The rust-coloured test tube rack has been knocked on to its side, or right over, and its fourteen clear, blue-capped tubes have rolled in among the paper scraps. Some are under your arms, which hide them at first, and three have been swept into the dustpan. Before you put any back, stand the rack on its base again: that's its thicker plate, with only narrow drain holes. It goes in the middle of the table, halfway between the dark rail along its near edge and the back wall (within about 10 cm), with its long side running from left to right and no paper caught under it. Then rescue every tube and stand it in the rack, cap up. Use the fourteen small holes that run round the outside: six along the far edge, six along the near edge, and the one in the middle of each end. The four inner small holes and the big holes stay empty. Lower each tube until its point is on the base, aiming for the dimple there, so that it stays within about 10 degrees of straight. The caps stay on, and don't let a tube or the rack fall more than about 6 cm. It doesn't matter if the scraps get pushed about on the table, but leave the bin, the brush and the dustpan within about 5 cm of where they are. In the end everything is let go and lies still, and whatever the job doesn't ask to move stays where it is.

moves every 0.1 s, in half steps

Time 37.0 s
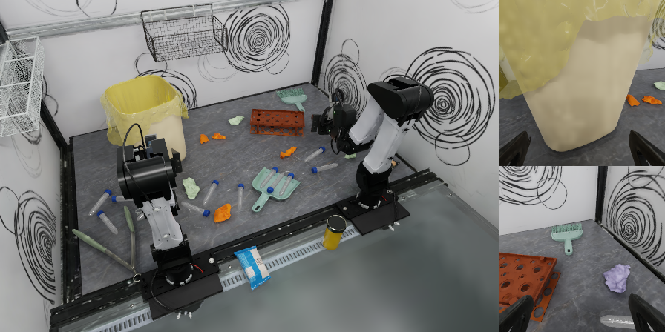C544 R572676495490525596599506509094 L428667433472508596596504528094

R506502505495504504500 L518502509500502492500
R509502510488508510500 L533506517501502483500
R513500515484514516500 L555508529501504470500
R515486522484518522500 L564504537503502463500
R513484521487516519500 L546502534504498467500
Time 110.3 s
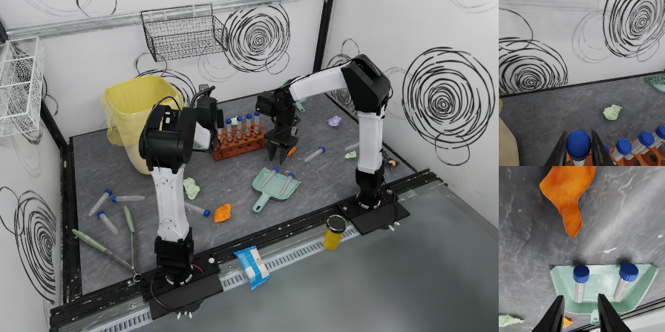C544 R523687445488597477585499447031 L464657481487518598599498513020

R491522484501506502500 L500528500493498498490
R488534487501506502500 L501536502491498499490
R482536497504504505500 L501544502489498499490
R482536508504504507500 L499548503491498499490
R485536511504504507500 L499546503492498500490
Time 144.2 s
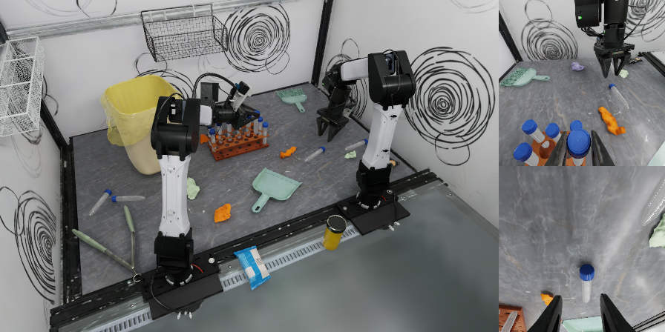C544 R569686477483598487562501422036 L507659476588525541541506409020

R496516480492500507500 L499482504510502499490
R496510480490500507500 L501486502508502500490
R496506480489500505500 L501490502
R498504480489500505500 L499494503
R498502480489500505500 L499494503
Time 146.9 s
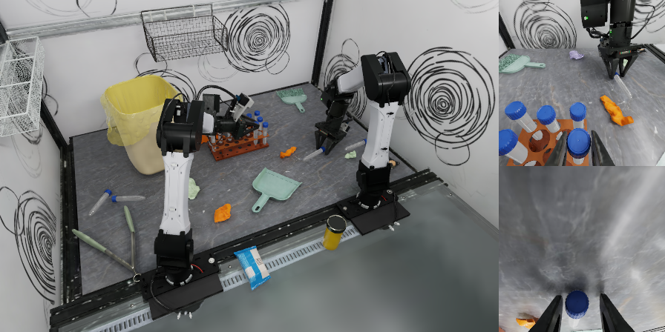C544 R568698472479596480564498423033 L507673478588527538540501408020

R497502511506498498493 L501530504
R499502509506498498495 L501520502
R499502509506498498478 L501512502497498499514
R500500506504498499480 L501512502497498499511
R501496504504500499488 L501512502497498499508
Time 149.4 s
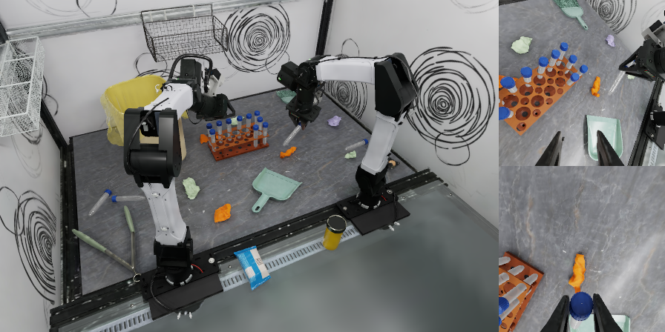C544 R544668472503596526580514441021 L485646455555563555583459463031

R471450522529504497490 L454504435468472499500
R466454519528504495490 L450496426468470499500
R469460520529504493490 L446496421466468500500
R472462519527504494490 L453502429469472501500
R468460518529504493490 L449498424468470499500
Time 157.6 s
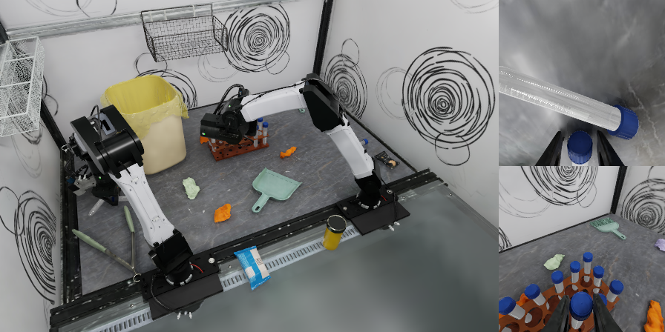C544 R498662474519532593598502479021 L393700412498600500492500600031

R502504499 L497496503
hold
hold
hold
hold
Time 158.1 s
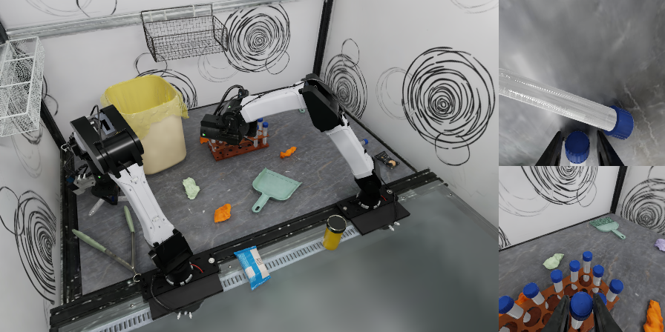C544 R498663474520532593598501479021 L392700412498600500492499600031

R500506500 L501498497500500500477
R500516500499500496490 L502498499500500500477
R498526501 L500494500501500502488
R494532502500500494490 L500490500501500502489
R492540502500500494490 L502472499503500501489
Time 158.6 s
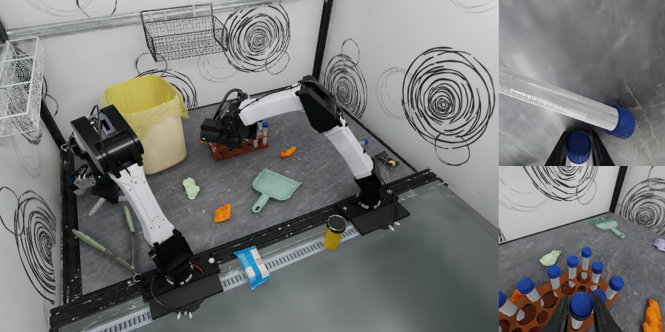C544 R498667474521532592598497479021 L393700412498600500492500600020

R490546503501500496490 L502454499
R489544504499500498490 L503428501506502506490
R490540503499500498490 L503404501510504512490
R490532503 L509402501518508517490
R492528500500500500490 L513412500522514523490
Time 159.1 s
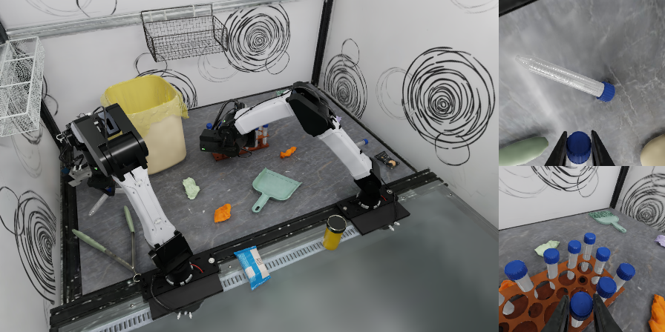C544 R498676474523532592597491479021 L393688412493600505492495600020

R492516500 L522436497523516526490
R494508500 L528458495523520526490
R494502502501500502514 L524470503524520530490
R494502502501500502510 L518470511527520533490
R496502501501500502507 L514468517530520537490
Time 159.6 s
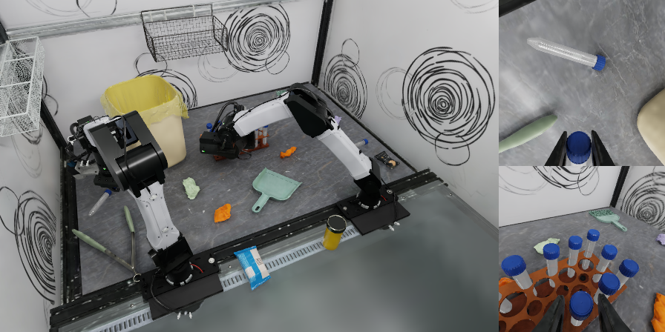C544 R497677474523532592597490479031 L401681409482597517503483598020

R494500502 L515468521531520539490
R494474495 L514468525531520539490
R493450490 L515466529531520540490
R496424480498500507500 L513466534531518539490
R499408469494502508500 L513466536528516537490
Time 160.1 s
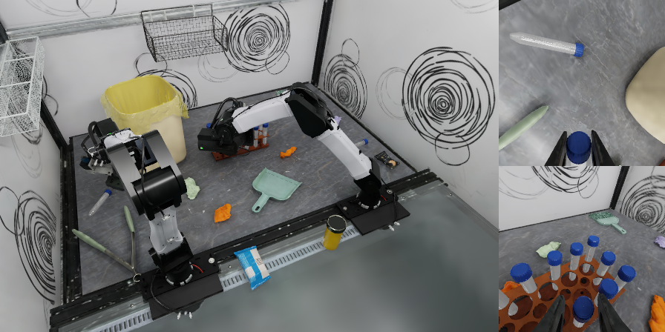C544 R496673474523532592597491479031 L408678410469589533518471594020

R504412465492500509500 L505468536525512534490
R533416465483506518500 L511466541525512534490
R566426469472512523500 L518464545528512537490
R561436479476512524500 L510466539524510530490
R572446488476516524500 L510462539526506530490
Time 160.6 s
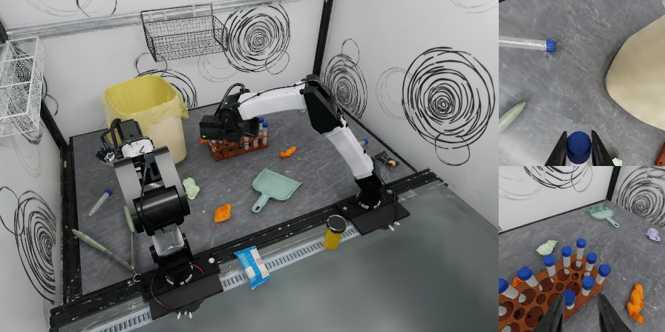C544 R501662469522544587597498476031 L415676415461581544532467589020

R583468497474518523500 L509458543527504532490
R584484501472518519500 L513462540526506530490
R585482505472520523500 L518460545528506529490
R581480506473520529500 L514456546528504531490
R579484505475518529500 L516456545528504531490
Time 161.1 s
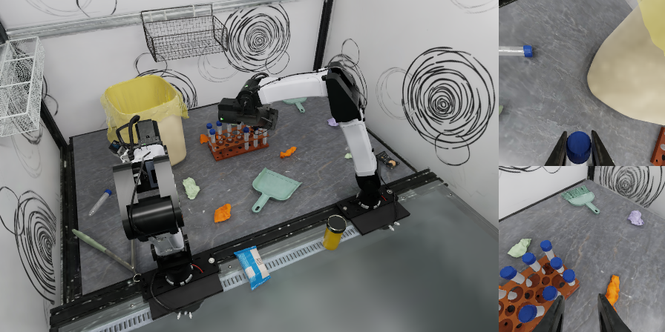C544 R518661471529560575593500464031 L421674421455572553543466584020

R580486507476518531500 L519452548530504530490
R578488507474516531500 L519448547530502530490
R576492508473514529500 L521446548532502528490
R576494508475514529500 L521446548532502528490
R576496508475512527500 L523448547530500528490
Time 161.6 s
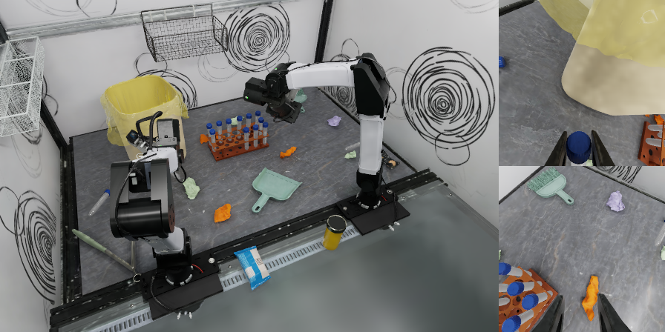C544 R536660474530574560586506449031 L429669428450560563554465577020

R575498506475512527500 L525452547527500527490
R575498506475512527500 L528450548527502527490
R573500506475510529500 L527446546527502527490
R573502505475508529500 L528442548530502528490
R544498501484502522500 L518448536526500521490
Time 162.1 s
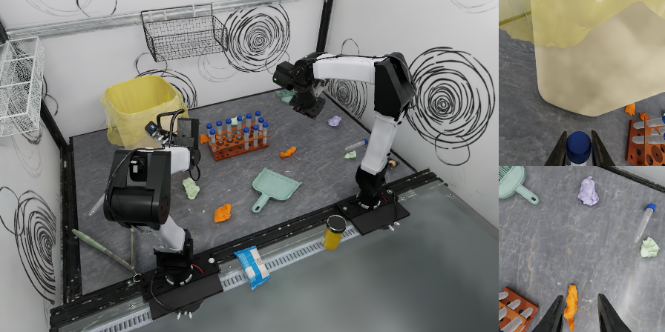C544 R554662477527586542577507436031 L438666436446548569563468571020

R542498500484502522500 L518444536526500521490
R546500500484502524500 L523438539526500523490
R568504504481508527500 L536434548527504525490
R551496503488506523500 L526436542527502519490
R542496501488502523500 L524428543529502518490
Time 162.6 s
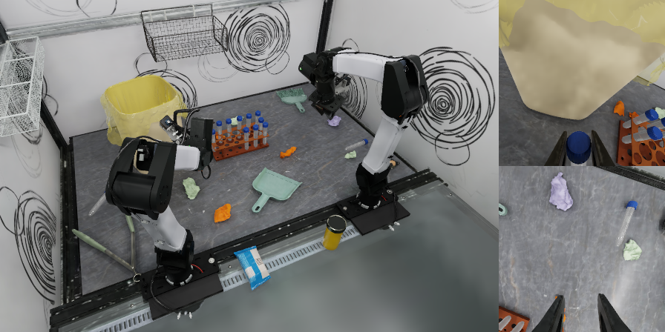C544 R568663479522593529569506428031 L444663441444539574569472567020

R544502501487500525500 L528424544529502520490
R564506503483506526500 L540424548530504522490
R547498502488504523500 L533432540526502517490
R540500500488500523500 L528430537526500517490
R544504499487500525500 L531426539527500519490
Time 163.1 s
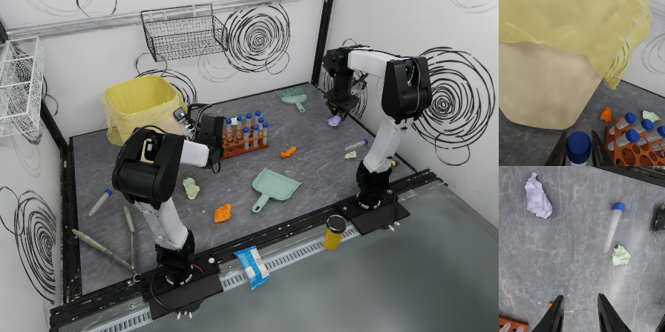C544 R581665481513598517562506422031 L451658448444528578575476562020

R564508503485506526500 L543424543527504521490
R545504503488502521500 L531434532526502515490
R537512503486500521500 L531432532526502515490
R538512507487500525500 L536430535526502517490
R558514511486506528500 L549428541527504519490
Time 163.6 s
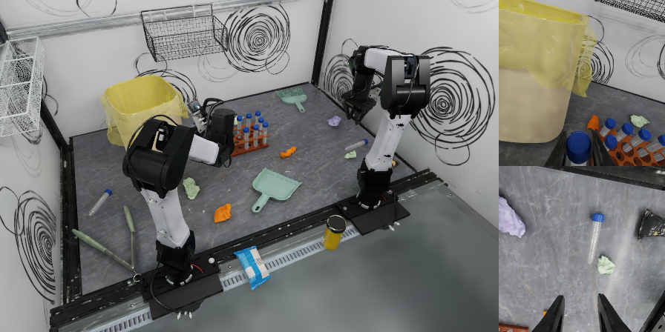C544 R595670481503600504553502415031 L459654455445517582580482557020

R561526508484510528500 L555434543528506523490
R549536508484506530500 L553440542528504523490
R533536506486504528500 L545444536527504521490
R514536506493502523500 L531460526526502517490
R499530509497498518500 L520472517525502513490
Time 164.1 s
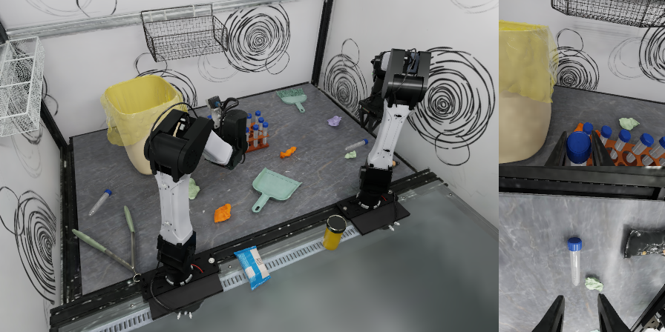C544 R607679482491599491544496410031 L468653462448505585585492552020

R492528509502498514500 L514482510522500510490
R490526507502498512500 L510482505521502508490
R491526505503498510500 L509480501518502505490
R491522505503498510500 L504480499515500502490
R490522503504498507500 L503484497513500500490
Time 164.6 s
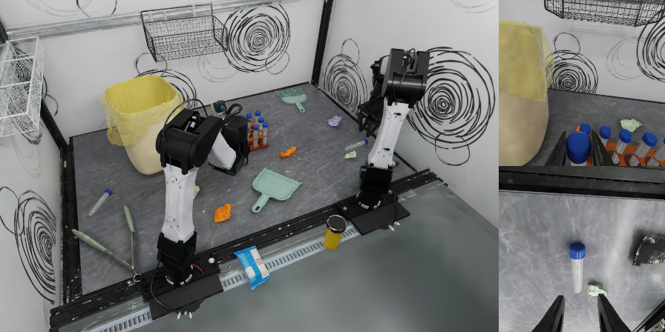C544 R607684482487599490545497411031 L470656464448500585585495552020

R490520503504500507500 L503488497510500499490
R490520503504500505500 L504492499508502500490
R491518505504500505500 L504494499506502500490
R491516505504498505500 L504494499508502500490
R492510502504500505500 L504490499508502500490
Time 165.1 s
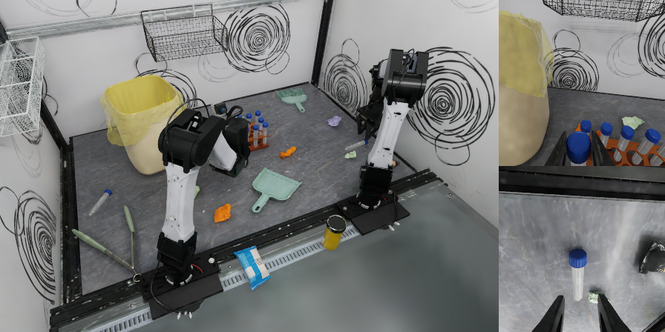C544 R607687483487599491545497411031 L470659464448501585585497552020

R492506502502500506500 L503484497510502499490
R492502500502500506500 L503478497510502499490
R492502500502498506500 L503478497510502499490
R492500500502498506500 L503478497510502499490
R492500500502500506500 L503480497510502497490
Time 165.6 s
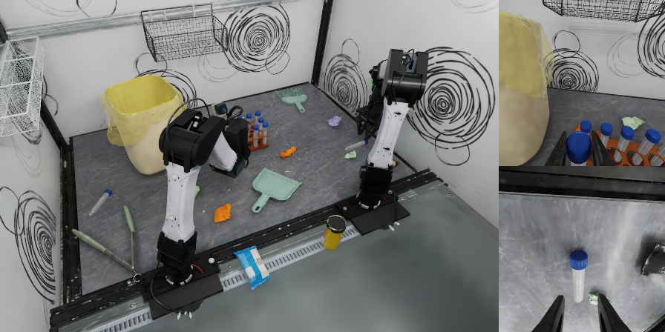C544 R607688483487599491545498411031 L470658465448500585585497552020

R492500500 L503484497508502498490
R494500500 L501490497506502498490
L501494496
L499496498
hold
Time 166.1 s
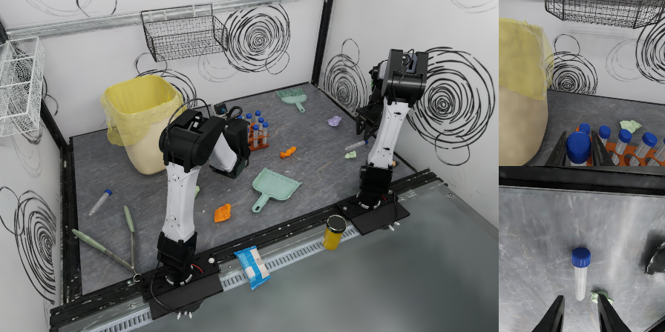C544 R606688483485598491545499411031 L470657464448497585585495552020

hold
hold
R500518500 L501506502
R500536500 L501516502498500501490
R501548502 L499524504
R502552506 L500534506494500500490
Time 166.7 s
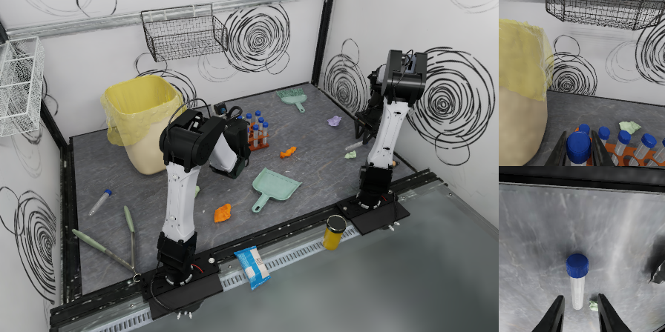C544 R605693482484598490545498411031 L470657464448497585585494552020

R503542510 L499534504494500500490
R504530511 L499526504
R504516511 L499530504492500502490
R503510510 L499538504490500503490
R501506504502502499495 L500548506490500503490
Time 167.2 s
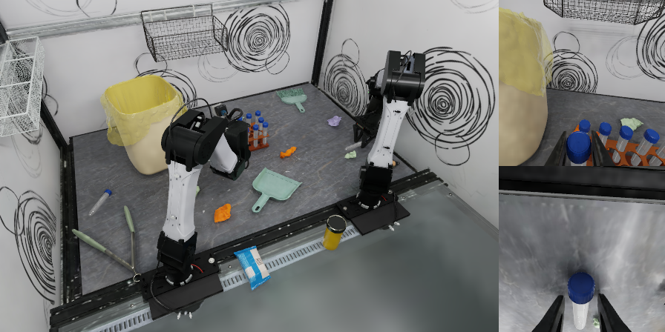C544 R606697483485598492545499411029 L470660464448498585585496552020

R501506502500502500495 L500554506492500500490
R500506500500502500494 L500560506
L500562506
R500504500500500500482 L499560504
R501502497498502501483 L499554503
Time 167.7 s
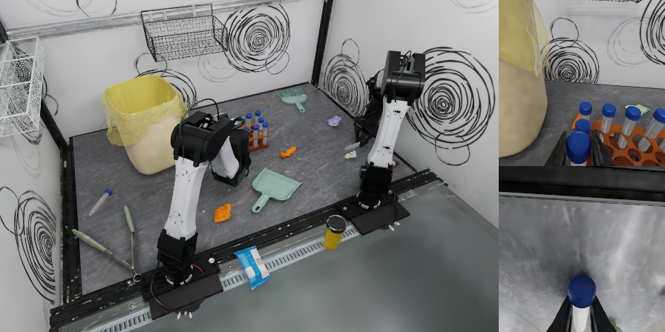C544 R606698483485599492545500411014 L471670465448501586586500552020

R499498498498500501492 L496542501
R499492498498500501494 L496536501
R501476497498500501494 L496526501
R501462497500500500494 L498520501
R499432498 L498514501501500497514
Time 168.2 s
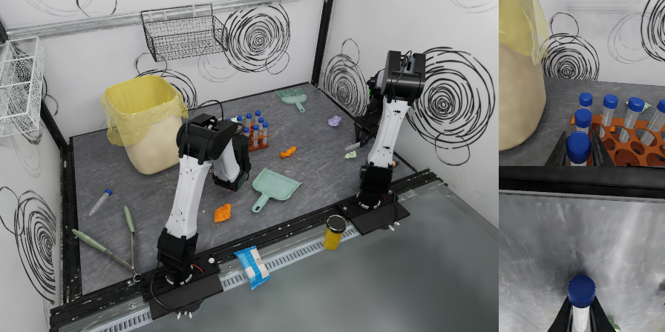C544 R606697482484598491544499410013 L471674465448500586586499552021

R499408503505498496490 L496514501501500497511
R484390509516494491490 L496516501499498498508
R468384506522490485490 L496518499
R467408502519490486490 L498518501
R453418504520490483490 L501486496
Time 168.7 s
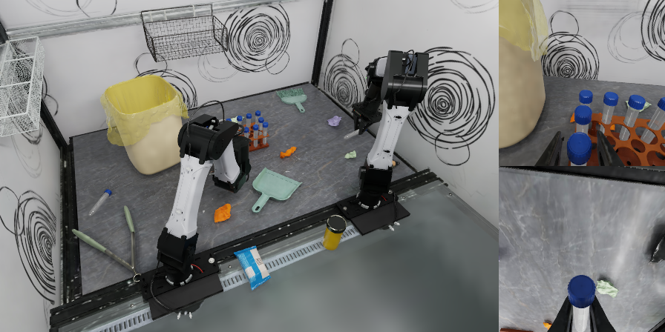C544 R601682483488599499549505413013 L471676465449501586586498551031

R446426508523492480490 L505458490
R435428512526490477490 L509432476496502499500
R433428513531490478490 L513410462494502500500
R453444510526496482490 L511418463494502500500
R455452512526498482490 L490454449480504502500
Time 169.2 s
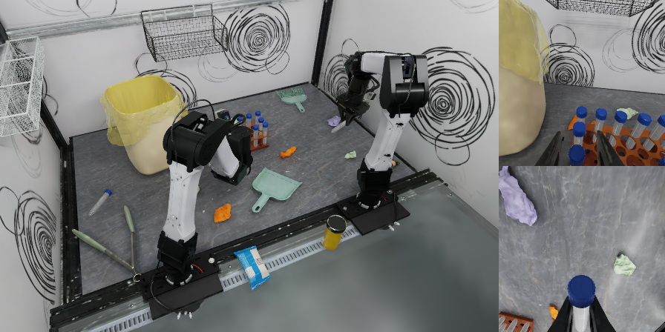C544 R587673484496599509559510420013 L473662461451501587587496549031

R450454514528498481490 L465490435464506505500
R452454515528498483490 L461506435460508506500
R451452517533498484490 L451508442461510502500
R456450520535500485490 L441524445459510502500
R452450521535498485490 L433536441455510504500
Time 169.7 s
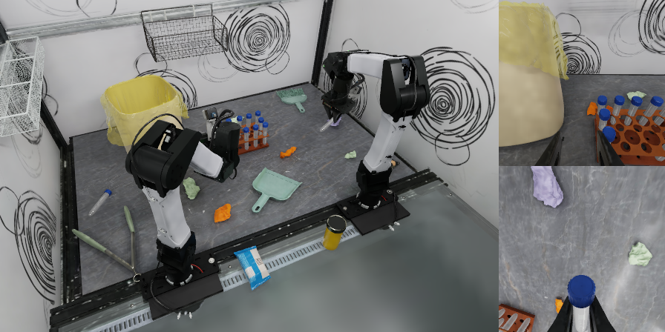C544 R574670483504598519566512426013 L464660449455517588589505545031

R450448520536498487490 L433538439455512504500
R450448522536498487490 L435536441456514501500
R447444525538498488490 L435538439456514501500
R446438527541498489490 L437540438454516502500
R444434530543498491490 L440542435454518502500
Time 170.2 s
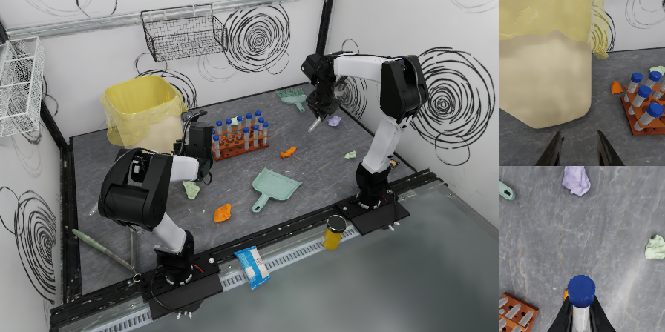C544 R562667482510595530573514433013 L449662439459536584591512539031

R442434531543498491490 L439542433453518502500
R463444528536502493490 L466536450463516503500
R461446529534502494490 L470534451463518503500
R456450526534500494490 L464532446463518501500
R442448522537496493490 L442524436461516502500
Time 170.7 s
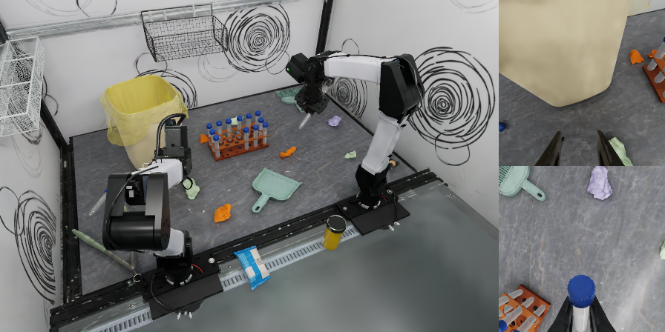C544 R553663482512590543577518439013 L437669428463554575593519532031

R457452522532498494490 L463510455473514502500
R457450524532500496490 L470506459473518500500
R453446525534500496490 L467500460473520500500
R441444518538496494490 L445494450471518501500
R434444516540496494490 L441492445468518499500
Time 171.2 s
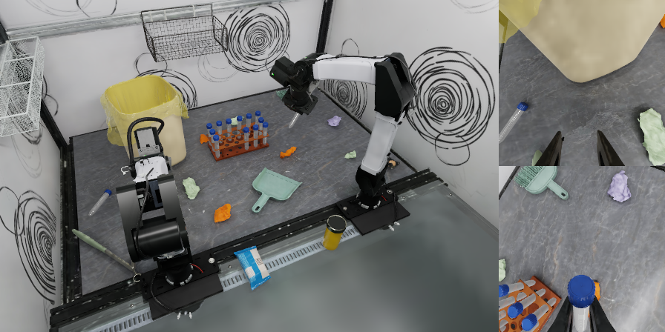C544 R542660481514584553583520447013 L425672418466569564594522526031

R436442516541496496490 L447496445466524498500
R438442517541498496490 L452502448466524498500
R435440514542498495490 L453506450463526497500
R433438513542496495490 L451506450461526495500
R438440511541496498490 L453500456465524496500
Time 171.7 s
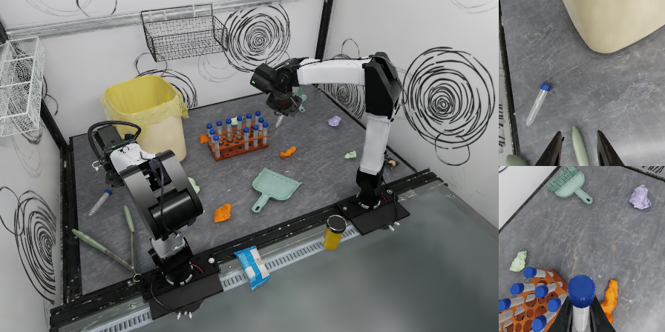C544 R529657480514574565588521457013 L410674408472583549596523515031

R435438508543496497490 L448500460463524495500
R428436506545496496490 L446502460460526494500
R437440507542498500490 L456500468467522494500
R434442504542496500490 L459498475465522494500
R433438500545496496490 L458498480458522492500
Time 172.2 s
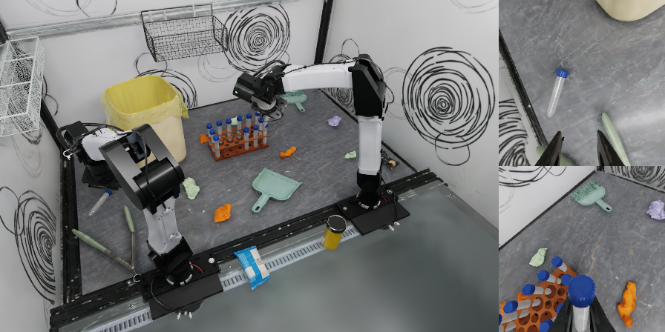C544 R517655478512563577592522468013 L398675404480592533598521500031

R442440501540498500490 L466496484465518494500
R434444496542496500490 L465498490460516494500
R433444494543496497490 L473496494454518493500
R443444499540496500490 L479494498463514495500
R436450491541494498490 L482496502460516492500
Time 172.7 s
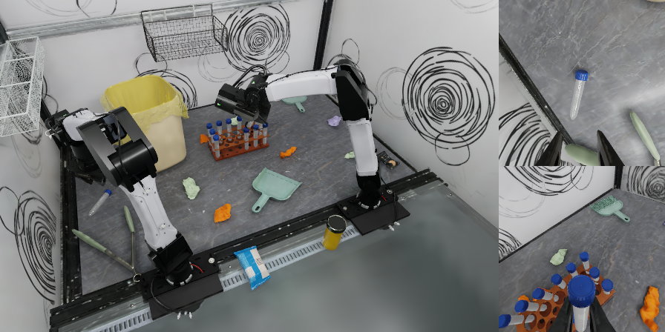C544 R504654475509550586595521478013 L387676408484598515598518488031

R436454489544494495490 L484498501454518487500
R424470484550494493490 L476506512451522484500
R424484480550494491490 L487520506450524482500
R448478487541498496490 L509518482459518481500
R467478496535502499490 L520518471467514483500
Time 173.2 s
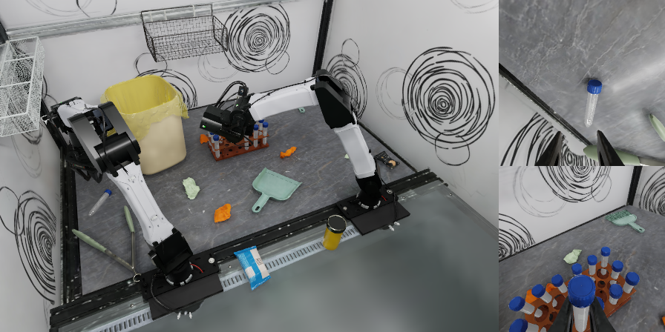C544 R492659471506535594598515488013 L381681415491599496597508476031

R481478500532504503490 L521514468475510487500
R485486500530504501490 L518514476480510489500
R488498495527502498490 L515514481482508491500
R490500495522502495490 L514514483487508492500
R492494496518502497490 L512510486490506495500
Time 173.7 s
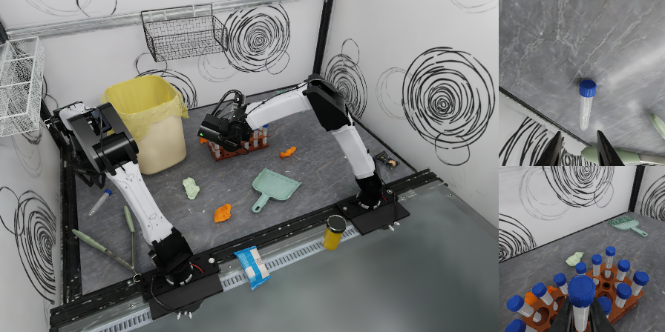C544 R490663471506528596599514490013 L381685413494599490596503473031

R495488497516504499490 L512510486490506495500
R497486497516504499490 L514514485490504495500
R497488497514504498490 L517520480489504493500
R497490497514504498490 L517524480489504493500
R497484497515502500490 L517518480489504493500
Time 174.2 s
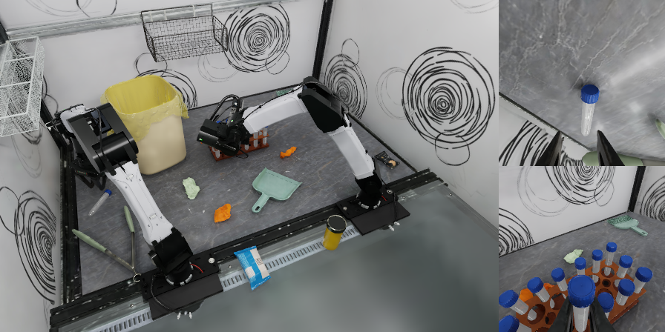C544 R490667471507527596599510490013 L381688414494599490596503473031

R497474497515502502490 L516512483490504495500
R497470497516502503490 L515506481490504495500
R499468496516504503490 L517504480489504493500
R501468496515504502490 L517502480489504493500
R501468496513504502490 L519502479487504493500
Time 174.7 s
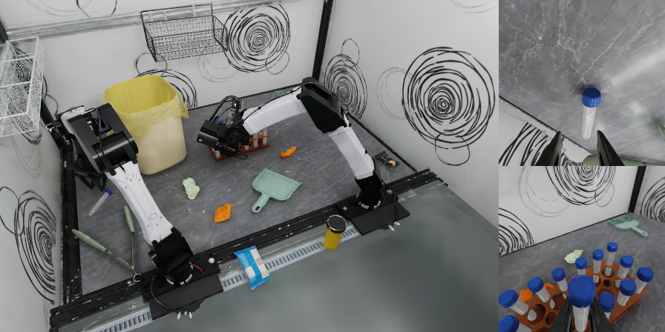C544 R489667471507526596599510490013 L381689414493599490596504472031

R501472496513504502490 L517502480489504493500
R499476498509502503490 L516502483490504495500
R498480501508502504490 L511502488494502495500
R499486503 L506500494
R496490501
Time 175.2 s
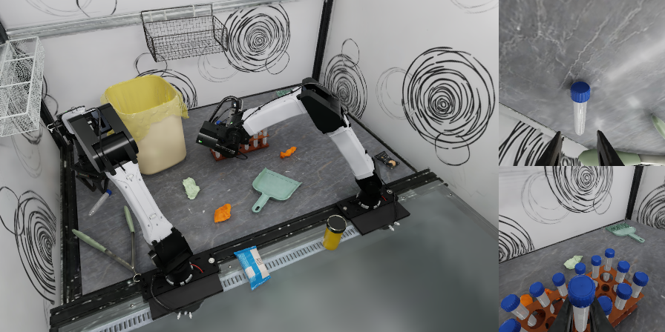C544 R490665471508520598599510489013 L383689411496599486596500471031

R496492501
R496494501
hold
hold
hold
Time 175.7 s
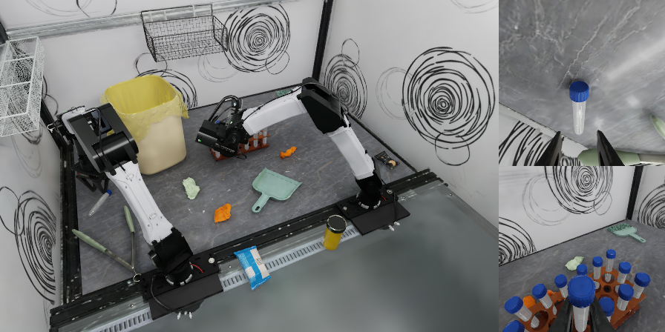C544 R489664471508520598599512489013 L383689411496599486596499471031

R499514498497500497490 L498518501
R499530498496500495490 L498536501
R499540498497500490490 L498550501
R501552497496500489490 L495554506
R501558497496500487490 L490542509
